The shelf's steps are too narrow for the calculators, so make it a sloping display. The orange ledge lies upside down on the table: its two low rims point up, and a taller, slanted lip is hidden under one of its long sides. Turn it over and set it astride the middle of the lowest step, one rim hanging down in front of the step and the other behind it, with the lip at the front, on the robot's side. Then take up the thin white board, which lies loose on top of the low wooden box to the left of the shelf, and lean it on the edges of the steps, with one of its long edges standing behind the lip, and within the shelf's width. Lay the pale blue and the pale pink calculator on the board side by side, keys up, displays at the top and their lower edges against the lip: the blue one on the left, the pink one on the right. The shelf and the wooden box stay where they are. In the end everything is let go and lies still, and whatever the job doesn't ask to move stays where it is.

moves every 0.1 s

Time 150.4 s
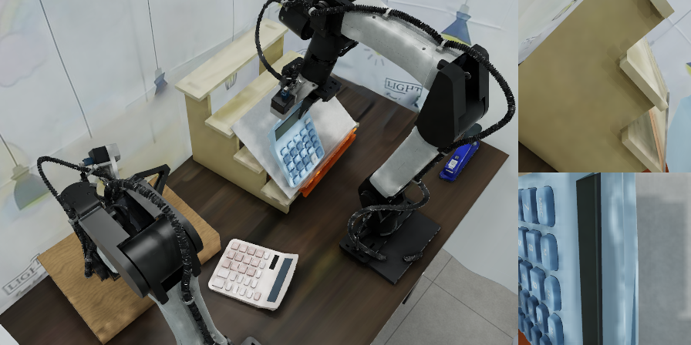C551 R519670427473596494423483562018 L455679402555503584556425465014

R488521511493501487490
R492518508494500488490
R499516504495500489490
R502515501495499490490
R503516501496499491490
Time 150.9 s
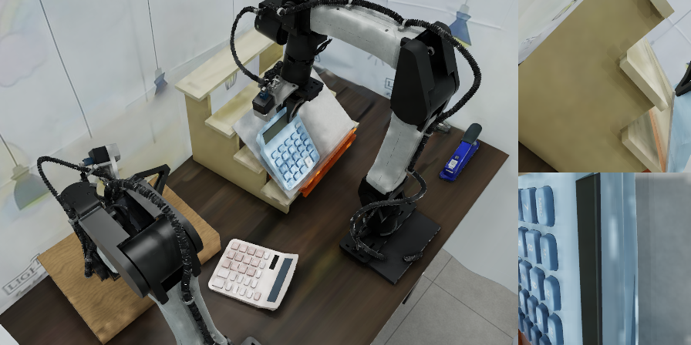C551 R514676430484598485423497563018 L455679402555503584556425465014

R503515501496499491490
R503511501498499493490
R503508501500499495490
R503505501501499496490
R503504502501499496490
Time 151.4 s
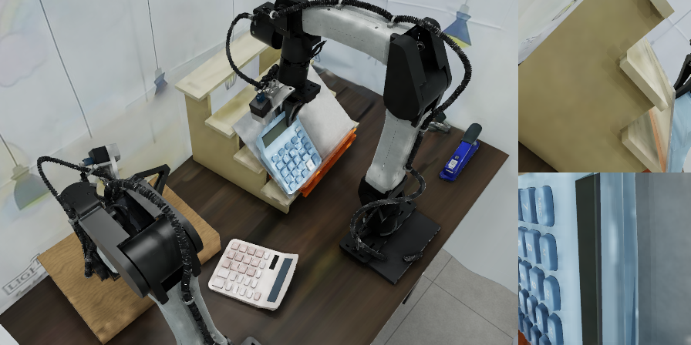C551 R514678430488598482423502563018 L455679402555503584556425465014

R503504502501499497490
R503504502501499497490
R503504502501499497490
R503504502501499497490
R503503502
R502503501
R502503501
R502503501501499498524
R502503501501499498524
